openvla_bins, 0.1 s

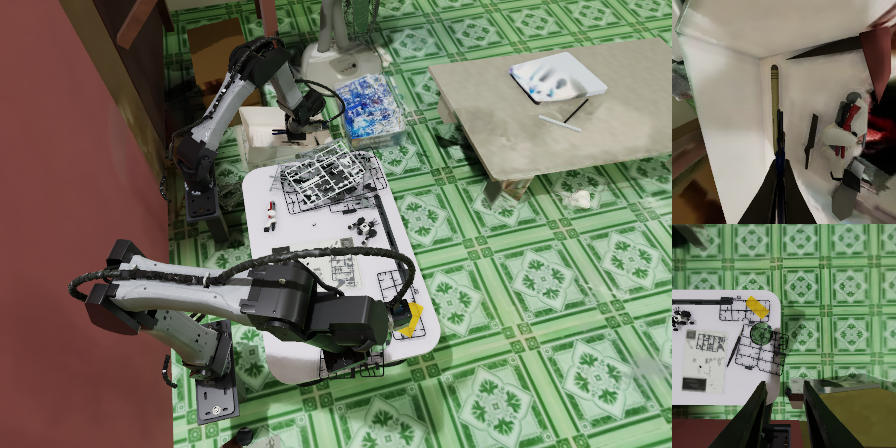R 41 199 729, 43 38 82, 23 83 -51, 39. L -154 -331 1546, -23 0 97, 7 100 2, 8. Camera 1223, 0 -53 -85

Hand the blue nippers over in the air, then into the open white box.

129 130 127 127 128 128 108 128 128 128 128 128 128 7
